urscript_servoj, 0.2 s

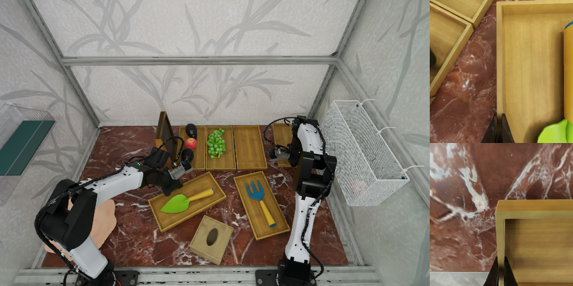R joints -12 137 122 -76 8 -98, 445 -420 51, -5 -11 -99, 100 -8 -4, 5. L joints -26 99 60 -24 18 30, 336 80 69, 25 -47 -84, -87 -50 2, 5. Camera -122 -61 886, 64 0 -77, -1 -100 0
servoj([-0.2107, 2.3846, 2.1276, -1.3245, 0.1350, -1.7027]) # right
rq_move(240) # right
servoj([-0.4585, 1.7338, 1.0539, -0.4133, 0.3178, 0.5200]) # left
rq_move(240) # left

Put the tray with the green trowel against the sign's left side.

servoj([-0.1818, 2.3354, 2.0425, -1.2295, 0.1399, -1.7497]) # right
rq_move(255) # right
servoj([-0.3609, 1.4993, 1.0524, -0.6299, 0.3320, 0.5159]) # left
rq_move(255) # left
